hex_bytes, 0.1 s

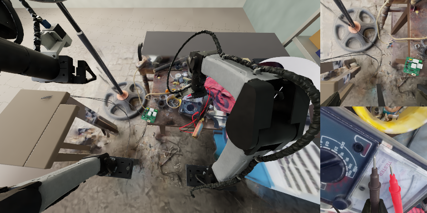R 179 491 299, 19 98 3, -18 0 98, 10. L -276 255 237, 4 88 48, 100 -1 -7, 93. Camera 574, -3 90 44, 100 3 0

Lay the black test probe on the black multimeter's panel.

7FF8047FC800800800FFF800800800800800800000
